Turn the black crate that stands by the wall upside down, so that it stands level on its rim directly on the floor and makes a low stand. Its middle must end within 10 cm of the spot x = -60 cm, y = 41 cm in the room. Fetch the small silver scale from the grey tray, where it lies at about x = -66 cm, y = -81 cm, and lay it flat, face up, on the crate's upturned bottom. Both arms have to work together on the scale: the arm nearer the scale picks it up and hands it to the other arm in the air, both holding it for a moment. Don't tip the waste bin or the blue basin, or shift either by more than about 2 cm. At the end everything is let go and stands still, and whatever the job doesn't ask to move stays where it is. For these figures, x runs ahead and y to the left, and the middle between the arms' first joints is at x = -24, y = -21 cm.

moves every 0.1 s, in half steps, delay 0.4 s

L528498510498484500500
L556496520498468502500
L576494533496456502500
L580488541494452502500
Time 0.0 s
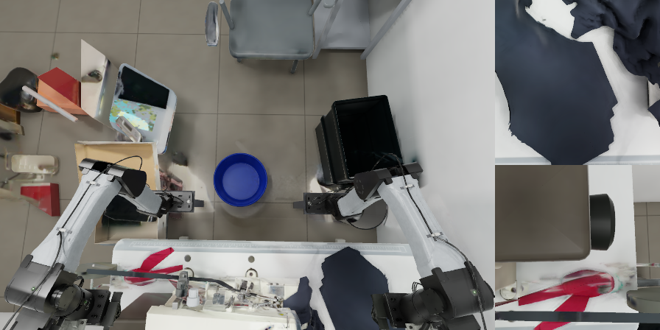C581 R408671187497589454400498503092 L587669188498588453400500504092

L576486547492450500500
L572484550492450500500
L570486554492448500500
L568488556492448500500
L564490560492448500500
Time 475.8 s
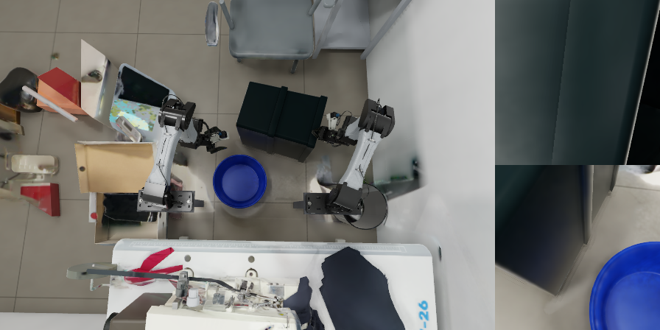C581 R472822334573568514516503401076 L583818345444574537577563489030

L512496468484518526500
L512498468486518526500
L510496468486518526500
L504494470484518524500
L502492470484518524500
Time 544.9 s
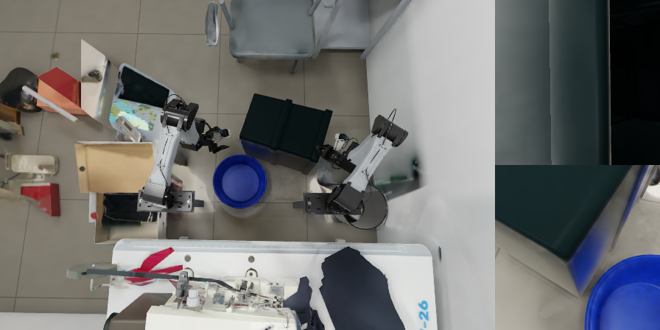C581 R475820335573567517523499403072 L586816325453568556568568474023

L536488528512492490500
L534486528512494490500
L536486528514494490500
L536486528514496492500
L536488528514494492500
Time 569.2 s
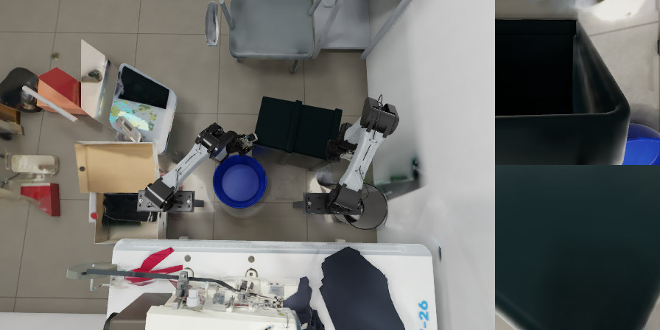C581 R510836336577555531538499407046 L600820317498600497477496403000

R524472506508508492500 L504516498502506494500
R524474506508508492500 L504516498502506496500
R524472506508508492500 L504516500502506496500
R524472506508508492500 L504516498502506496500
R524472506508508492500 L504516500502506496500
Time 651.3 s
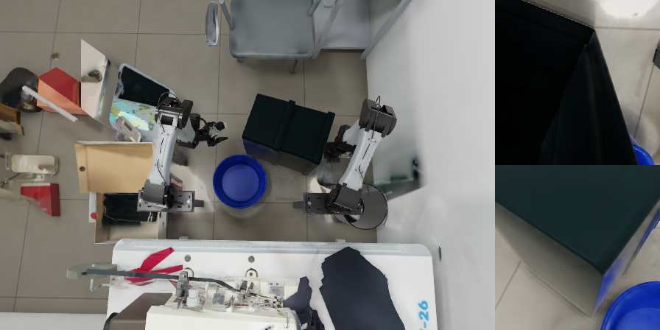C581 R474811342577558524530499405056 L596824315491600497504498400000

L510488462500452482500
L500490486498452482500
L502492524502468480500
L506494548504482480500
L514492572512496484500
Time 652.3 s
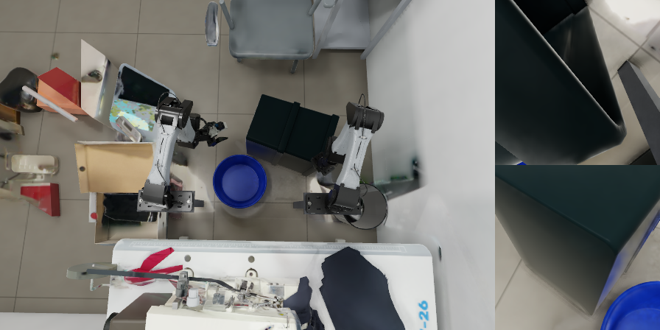C581 R474811342577558524530499405056 L584822302491600496555502416000

L523476640530510484500
L527474646532510484500
L535472642532510482500
L541472640534510482500
L547472638536508480500
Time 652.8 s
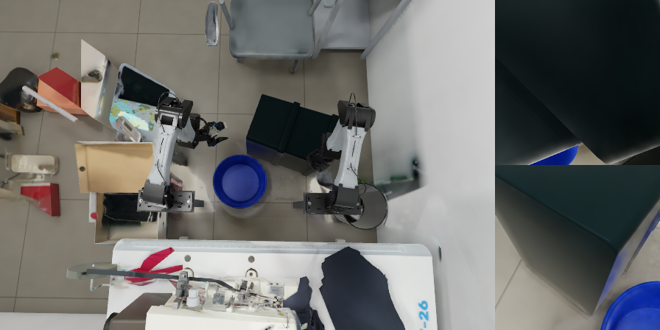C581 R474811342577558524530499405056 L578823305487599494556502417000

L547472638536508480500
L547472638536506480500
L547472638536506480500
L545472634536506482500
L545472628534506482500
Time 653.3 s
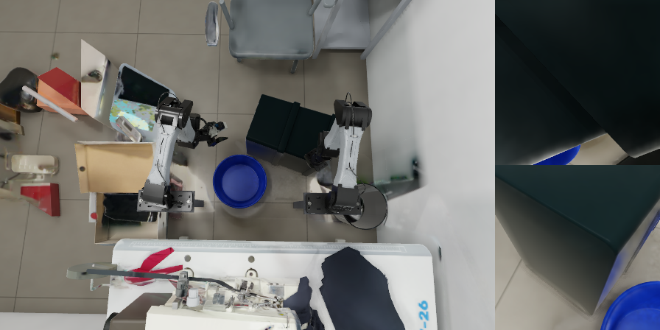C581 R474811342577558524530499405056 L576823305486599492555501416000

L545472622532506482500
L547478588522506480500
L548484546510506478500
L548490500498506480500
L546496458488506482500
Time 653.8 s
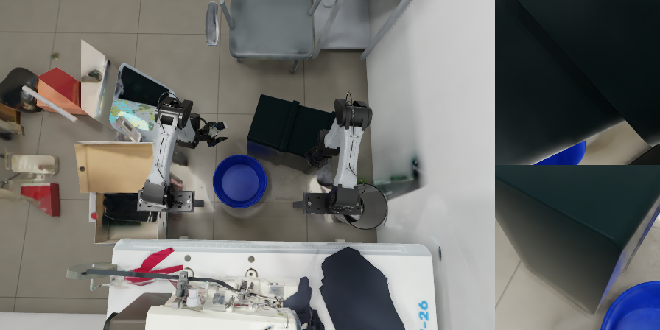C581 R474811342577558524530499405056 L577823309487599495554503416000

L540478456488518486500
L534456458488532486500
L524446458488542488500
L516448448486548492500
L512460436480552494500
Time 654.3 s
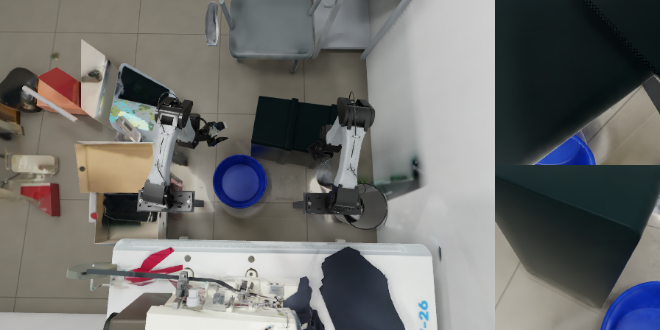C581 R474811342577558524530499405056 L582822316494600501552504415000

L510468432478552496500
L510474442478554496500
L510478454480554496500
L512484466482554494500
L512490478482554494500
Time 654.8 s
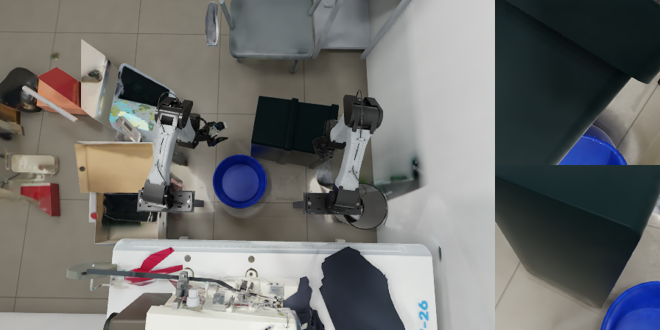C581 R474811342577558524530499405056 L585812322498600507534507406000

L514494486484552494500
L512496486486546494500
L510498478486538494500
L508500464484528494500
L508500462482522494500
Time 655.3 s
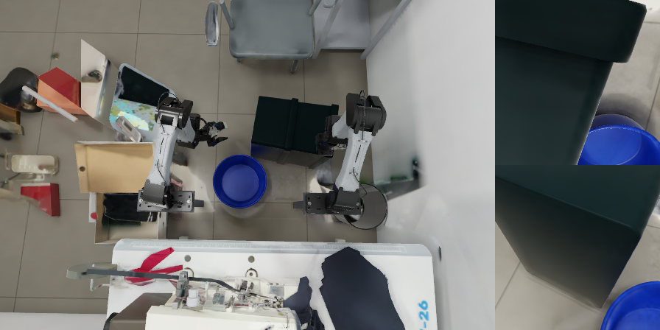C581 R474811342577558524530499405056 L586808324499600503500503400000

L506500462482520494500
L508500468484520494500
L506502468484520494500
L506502466484520494500
L506504460484516494500
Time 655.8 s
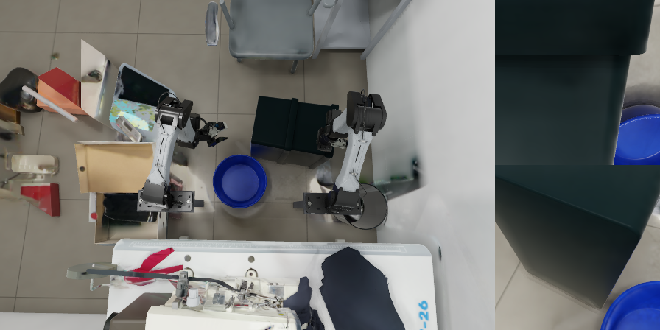C581 R474811342577558524530499405056 L586807329499600503480503402000

L506504452484510494500
L506506446482506494500
L506506444482504494500
L506506444482502494500
L506506446482502494500
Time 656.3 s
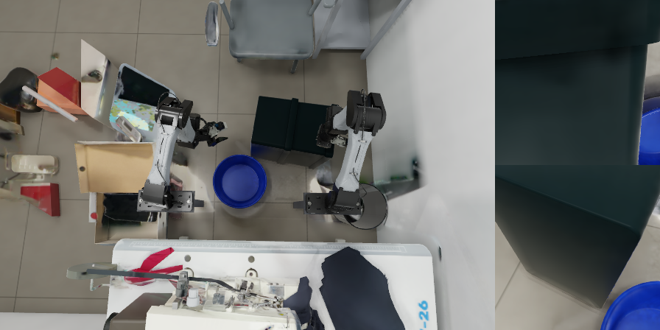C581 R474811342577558524530499405056 L587806333499600504470504405000

L504506452484500494500
L502504460488500496500
L500504474492500498500
L500502486
L498502494
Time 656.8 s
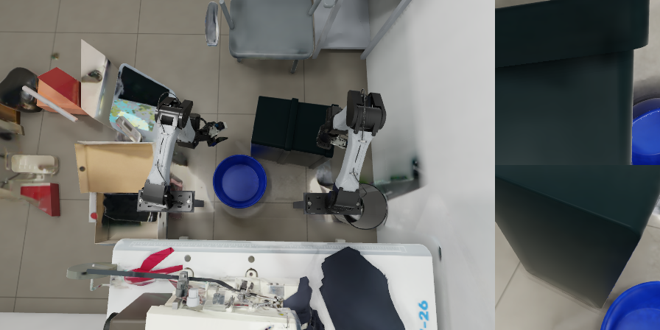C581 R474811342577558524530499405056 L587806331501600500468501405000

L498502496
L498502496
L498502496
L498502496
L498502496
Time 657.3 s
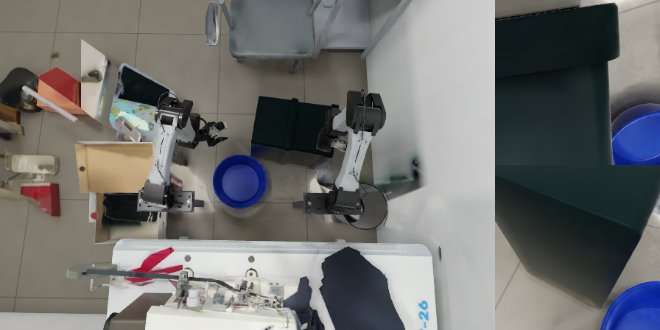C581 R474811342577558524530499405056 L588807327503600497468498405000

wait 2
L528504496500496502500
L558508492502494506500
L576510491502490508500
L588514489502486508500
L584516493502480510500
L578520499504478510500
L578530499504478510500
L574540497504478512500
L570544494504478512500
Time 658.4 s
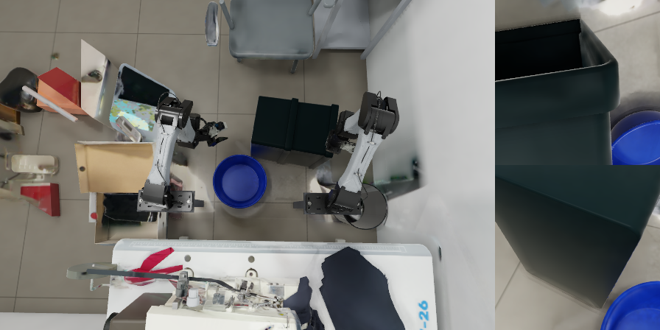C581 R474811342577558524530499405056 L598807325501600497468497405000

L542562496504480510500
L516580500504482508500
L498588498502486508500
L478562502504490506500
L470530514506494504500
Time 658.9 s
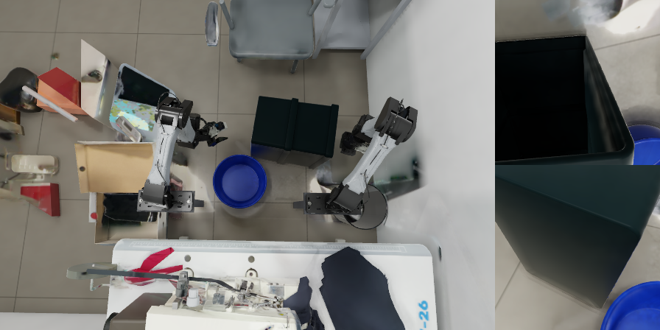C581 R474811342577558524530499405056 L615812324496600498475497403000

L454508526510494508500
L436504528510496514500
L428498522510502516500
L426494519510508516500
L416488519508508518500
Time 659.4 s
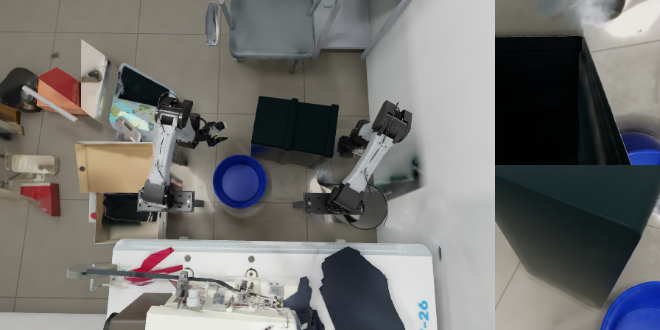C581 R474811342577558524530499405056 L613823323493600497482496402000

L418484525508510516500
L424484529510510514500
L420486539514510514500
L420486545514510516500
L420486549516510518500
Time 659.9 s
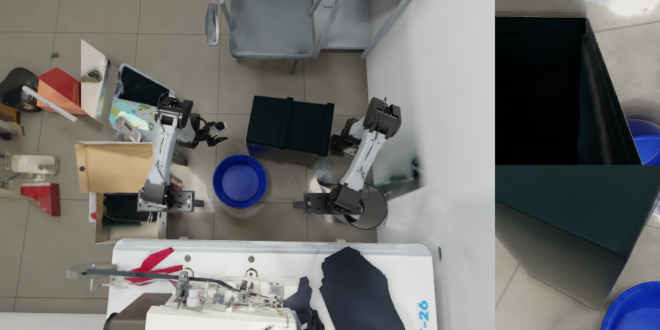C581 R474811342577558524530499405056 L604823324490600498482496402000

L438486550516506518500
L452486550516504518500
L474488540514502512500
L490490530510502506500
L510492524508500504500
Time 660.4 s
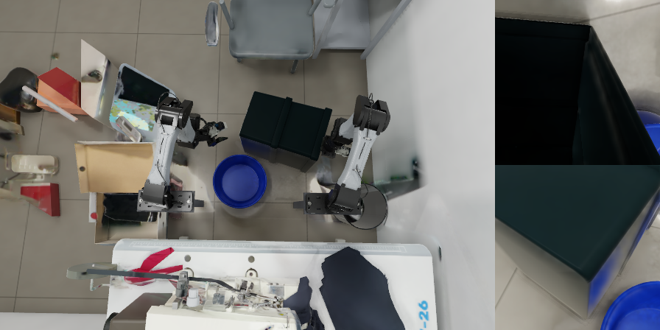C581 R474811342577558524530499405056 L594823323493600496475494403000

L530494516506498500500
L552494516506494500500
L570494518508490500500
L560462522508492494500
L540432524506494490500
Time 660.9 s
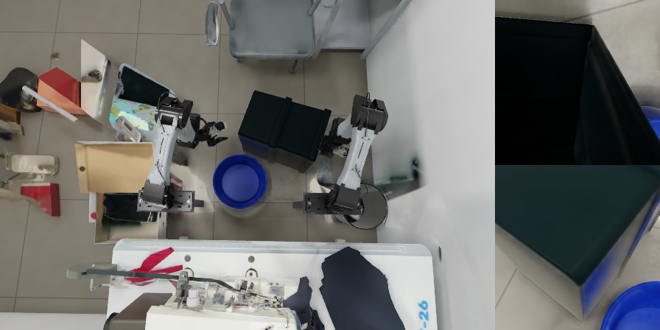C581 R474811342577558524530499405056 L592823323492600496472494404000

L506416528504496486500
L486420538506500482500
L470452530504502486500
L472478518502506490500
L482494512500508492500
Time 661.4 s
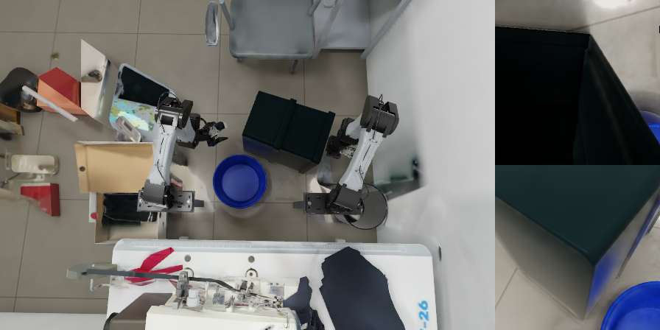C581 R474811342577558524530499405056 L599819321492600495473493404000

L488496512502508494500
L490496514502506494500
L490496514502504496500
L490498514502504496500
L490498514504504496500
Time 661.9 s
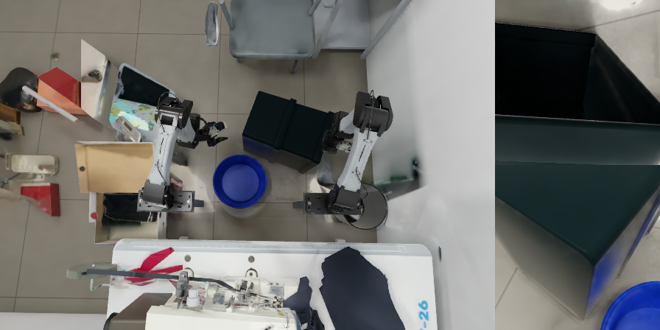C581 R474811342577558524530499405056 L593810325500600496474496404000

L494498514504504496500
L498498512
L502498510
L504498510
L504498510
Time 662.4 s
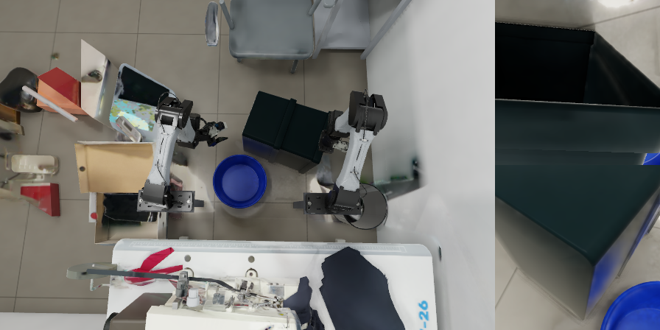C581 R474811342577558524530499405056 L590810326501600495473496404000

L504498510
L504498510
L504498508
L504498508
L502498508
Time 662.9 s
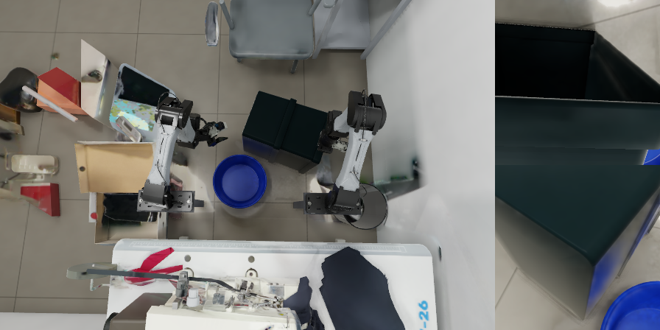C581 R474811342577558524530499405056 L590810326502600495471496404000

L502498508
L502498508
L502498508
L502498508
L502498508
L502498508
L502500506
L500500504
L500500502
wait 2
L490500472
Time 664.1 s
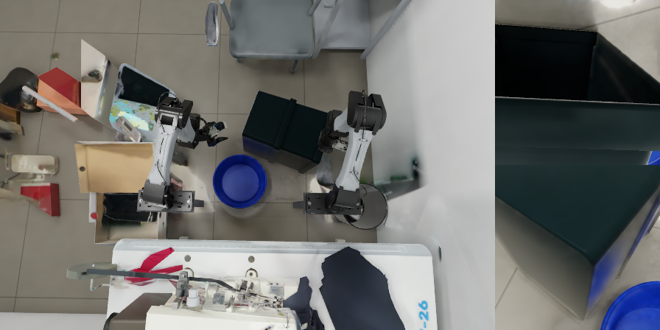C581 R474811342577558524530499405056 L590810327502600496471497404000

L480500444500504502500
L473500422496504504500
L467502408492506504500
L465502412496508506500
L467500418496508506500
L467514414494508506500
L465530412494508508500
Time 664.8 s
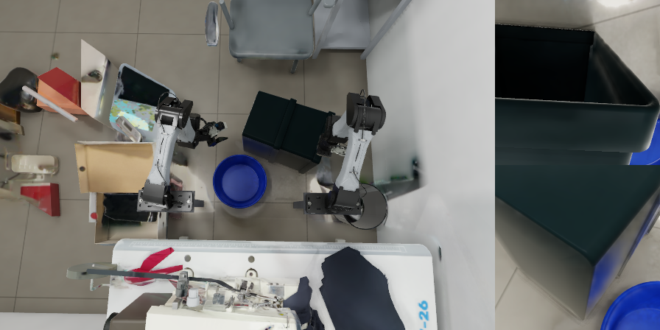C581 R474811342577558524530499405056 L588810321503600498470499404000

L467536412490508508500
L477560414482508508500
L486578438484506508500
L490578460488504506500
L496550486492502506500
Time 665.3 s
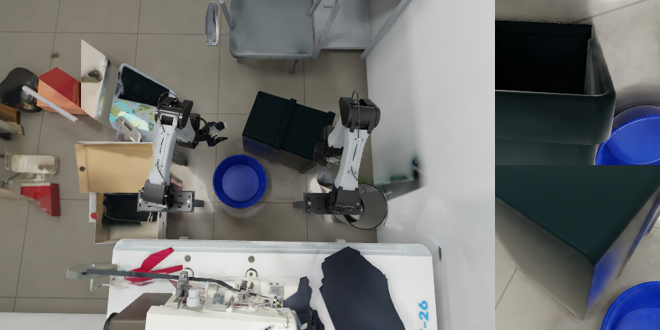C581 R474811342577558524530499405056 L584812313503600505467506406000

L502524496492502506500
L510512516498502504500
L516508542506502500500
L522504554510500498500
L526504564514500498500
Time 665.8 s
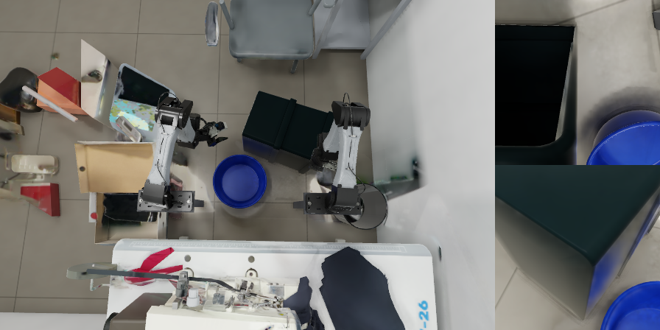C581 R474811342577558524530499405056 L582822308501600500465501406000

L526502566514500498500
L524500562512500498500
L516498552512498498500
L512498544512498498500
L502500512504498502500
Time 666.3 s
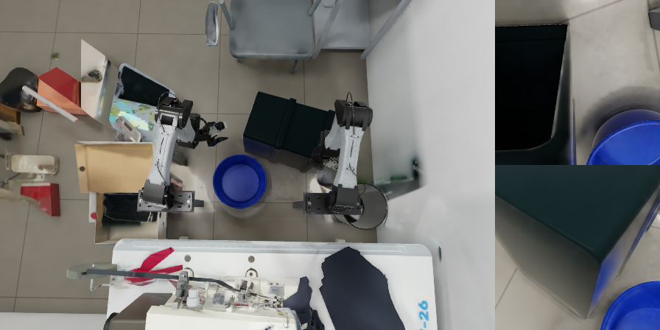C581 R474811342577558524530499405056 L584823310500600498464498407000

L494504484496498504500
L488504476496498504500
L484502468
R510514500500500500505 L488474470496496502500
R520530498500500500505 L488444474494494502500
R522536498 L492432482494494500500
R524542496496496500500 L506442516498492500500
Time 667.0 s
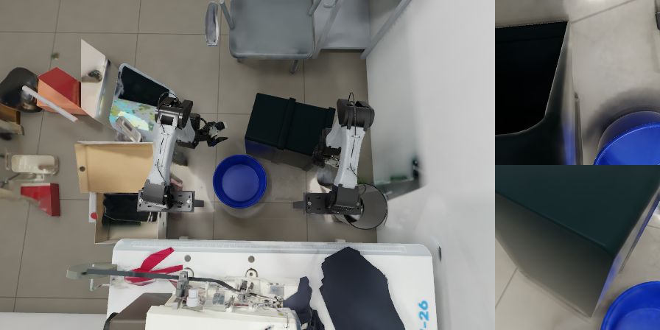C581 R474811342577558524530499405056 L585824312501600499464499407000

R522540504498494500500 L514460528496492498500
R522538506498492502500 L518470528494490498500
R516534504496492502500 L522482536496492498500
R512528506496494502500 L524492536498494498500
R508522508498494502500 L522498526
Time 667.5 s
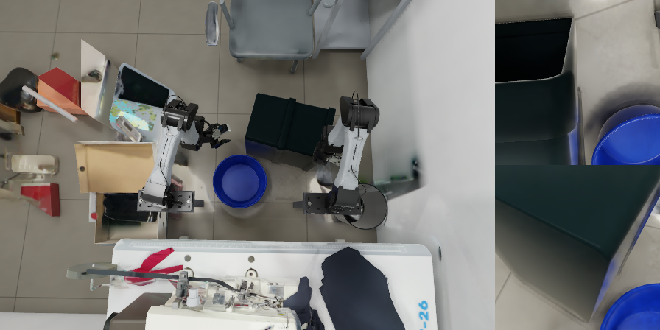C581 R478816341578557524529500404060 L584814313501600499466499406000

R508518508 L518500514
R506516506 L514502508
R506516506 L514502506496496500500
R504514506 L514502504
R506512506 L512504500496496500500
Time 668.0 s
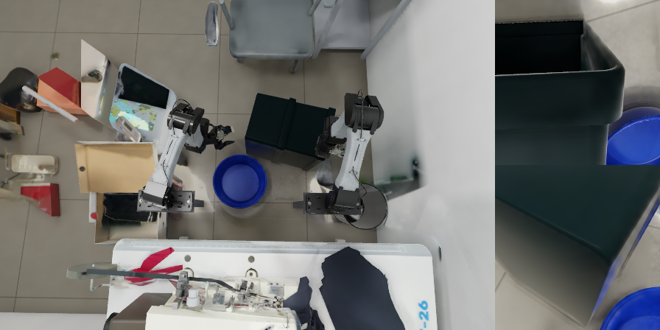C581 R481822340578558524530499405060 L587811322502600498469499405000

R506512506 L512504500494496500500
R504510506 L510506494494498500500
R500508506 L508506488
R498506506 L506506482494498500500
R500506506 L506506480494498500500
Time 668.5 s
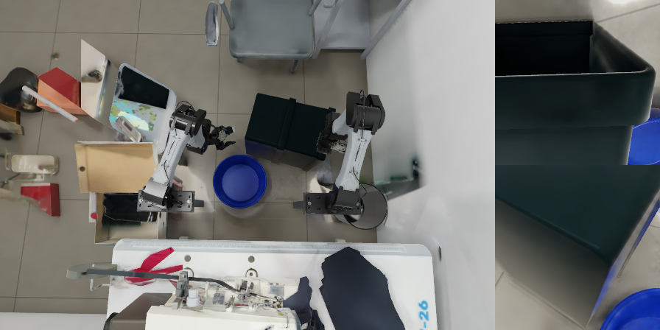C581 R483824340578558524531499405060 L589811326502600499470500405000

R500504506 L506506480494498500500
R500506506 L506506478494500500500
R500504504 L504506480494500502500
R500502502 L500506482494500502500
R500500502 L498506484
L496506488
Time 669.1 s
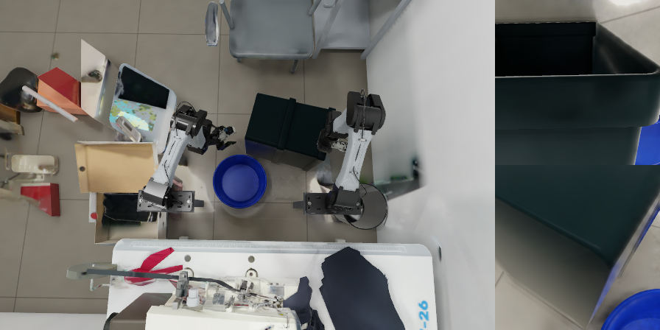C581 R483825341577558525531499405060 L590811327503600499471500404000

L496506488
L496506488
L496506488
L498506490
L498504492
L498502496
hold
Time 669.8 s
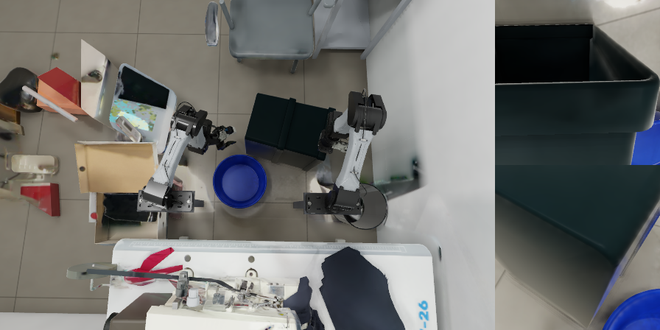C581 R483825341577559525532499405060 L590811327503600498471499404000

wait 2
R496500500 L526500512502498506500
R494500500 L554500524502498510500
R492498498500498500500 L576500541506496514500
R492498498 L556498548510492510500
R490498496 L552502550512488510500
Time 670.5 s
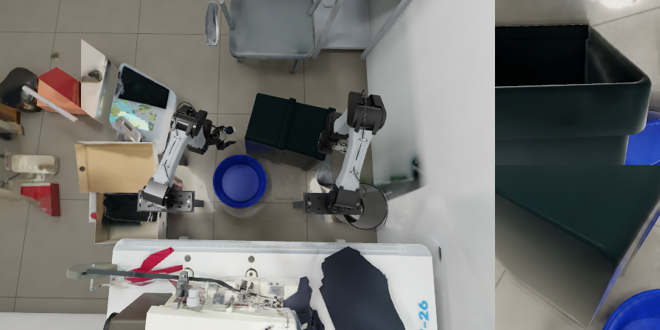C581 R483825341577559525532499405060 L590811325503600497471498404000

R486500494 L554508546508488514500
R484500494 L568512552510490516500
R488498494 L554506548512492510500
R484498494 L528530542512490506500
R482496496 L504556532508490508500
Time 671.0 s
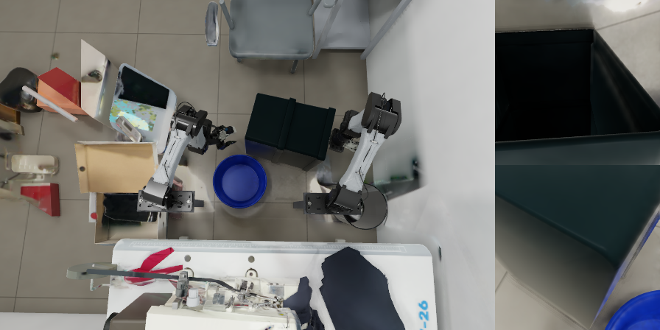C581 R483825341577558526532500405060 L602812328494600496470495405000

R480496496500498500500 L496576526506492508500
R484494498 L484550524504496506500
R488494498 L474518532506496502500
R490494500 L460492546510496506500
R490494500 L440484552514496512500
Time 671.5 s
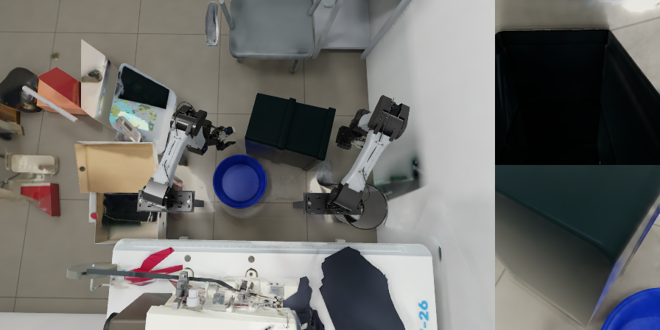C581 R482825340577559526533499406060 L611820333487599499472495404000

R490494500 L432478554514498514500
R494494502 L432474550512500512500
R498492504 L426472549512500512500
R502492504 L426470553512500510500
R502494504 L438470556512500508500
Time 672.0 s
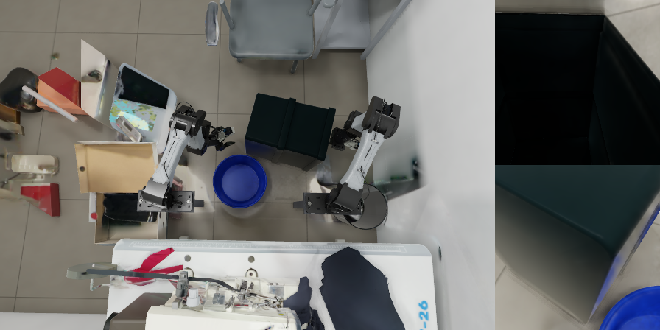C581 R481825340576559526533498406060 L604825334482598498476494403000

R502494506 L436470558514500508500
R502494506 L438470558516498510500
R502494506 L442470556516496514500
R502494506 L460474550514496510500
R502496506 L478476546512498504500
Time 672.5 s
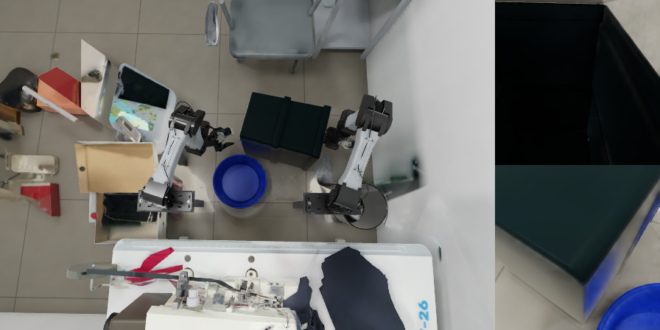C581 R480825339576559526533498406060 L598825334482598497475492404000

R502496506 L500478538510498500500
R502496506 L522480532508500496500
R502496506 L538482528510498498500
R502496506 L556484526510498498500
R500498504 L550456522510498492500
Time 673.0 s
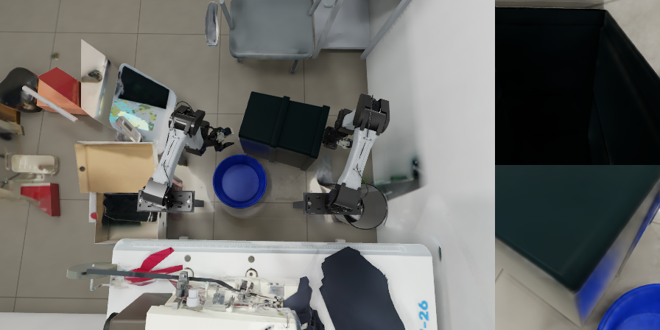C581 R480825339577559526533499406060 L596825334485599496473492404000

L532426522508498486500
L514412522506496484500
L492416526510496480500
L474432518508498480500
L460450500504500482500
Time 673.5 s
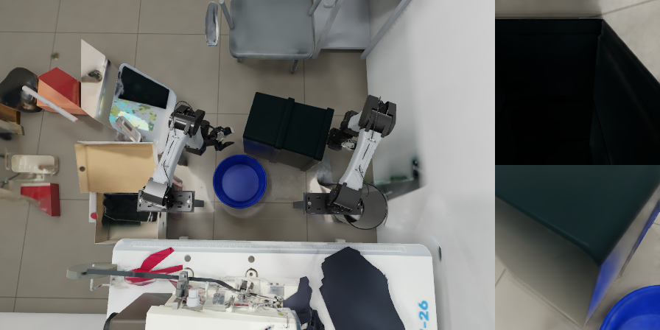C581 R480825340577559526533499406060 L602824331485599496472491404000

L466466504506504484500
L476474514508506486500
L484476524510506488500
L486476528512504488500
L490476532512504490500
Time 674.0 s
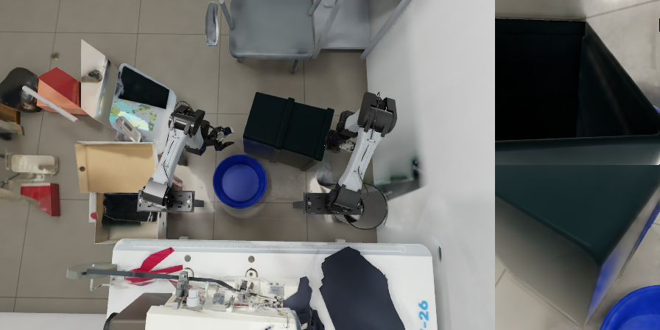C581 R480825340577559526533499406060 L596814326491599493475491404000

L492476534512504490500
L492478536512504490500
L492478536512502490500
L490478534512502492500
L496478536512502492500
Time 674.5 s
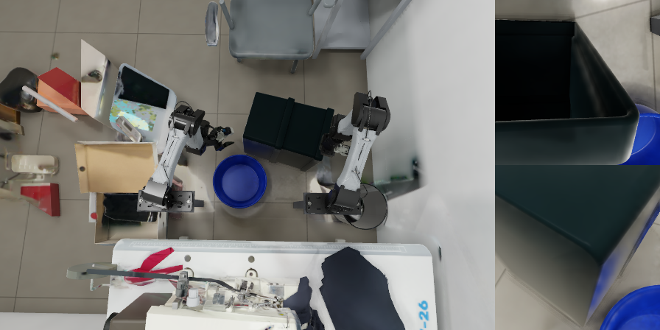C581 R480825340577559526533499406060 L591814322494599492474490404000

L500478538512502492500
L504478542512502492500
L504478542512502494500
L504478542512502494500
L504476542512500494500
